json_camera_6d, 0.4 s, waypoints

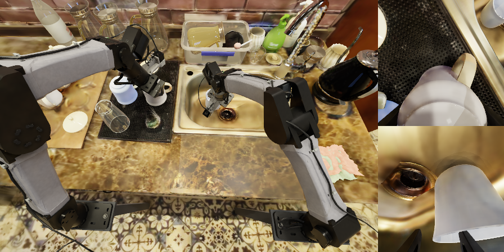R 159 -132 769, 24 6 97, -77 -60 22, 49. L -144 -154 627, 22 14 97, 82 51 -26, 86. Camera 734, -2 -43 -90
{"right": {"position": [0.159, -0.132, 0.769], "rotation": [-0.592, 0.800, 0.099, -0.770, -0.597, 0.223], "gripper": 0.049}, "left": {"position": [-0.144, -0.154, 0.627], "rotation": [0.531, -0.847, 0.003, 0.819, 0.512, -0.260], "gripper": 0.086}}

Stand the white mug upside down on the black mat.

{"right": {"position": [0.160, -0.128, 0.784], "rotation": [-0.594, 0.800, 0.085, -0.771, -0.596, 0.225], "gripper": 0.050}, "left": {"position": [-0.144, -0.154, 0.626], "rotation": [0.531, -0.847, 0.003, 0.818, 0.512, -0.261], "gripper": 0.046}}
